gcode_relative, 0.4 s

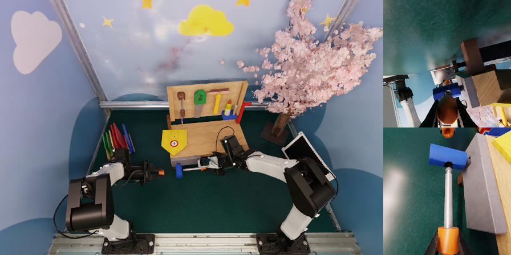R 293 -4 95, 10 74 -67, 96 11 26, 22. L 267 200 94, 24 -84 -48, 96 12 26, 23. Camera -124 68 897, 63 -1 -77, -1 -100 1

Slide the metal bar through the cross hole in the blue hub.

T1 G91 G1 X-1.6 Y8.0 Z0.1 A0.0 B0.0 C0.0 S0.1
T2 G91 G1 X0.0 Y0.0 Z0.0 A0.0 B0.0 C0.0 S0.4
